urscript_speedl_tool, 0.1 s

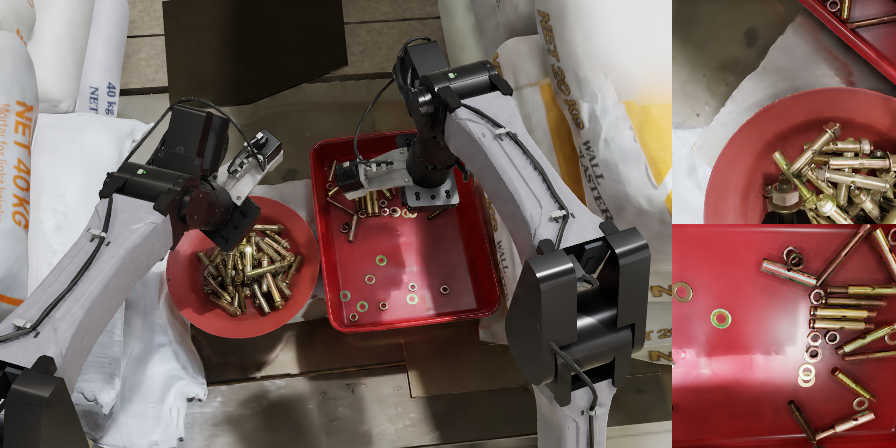R 95 726 393, -10 99 5, -11 -6 99, 28. L -145 720 371, 17 90 40, 76 14 -64, 9. Camera 934, -1 90 44, 100 2 0

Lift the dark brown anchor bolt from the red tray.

speedl(in_tool([-0.047, 0.011, 0.035, -0.10, -0.43, -0.51]), a=5) # right
rq_move(177) # right
speedl(in_tool([-0.046, -0.012, 0.058, -0.15, -0.18, -0.04]), a=5) # left
rq_move(255) # left
